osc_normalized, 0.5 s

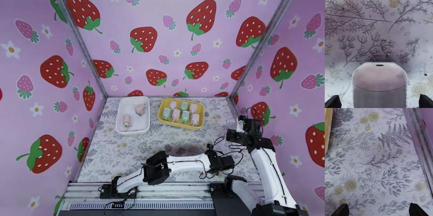R 254 -363 190, 59 -15 -80, -24 -97 1, 69. L 122 -184 73, 30 -9 -95, -31 -95 0, 88. Camera -115 57 889, 64 0 -77, 0 -100 -1

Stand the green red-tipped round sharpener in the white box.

[0.000, 0.000, 0.000, 0.000, 0.000, 0.000, -0.56, 0.014, -0.004, -0.045, -0.007, 0.003, -0.007, 0.02]
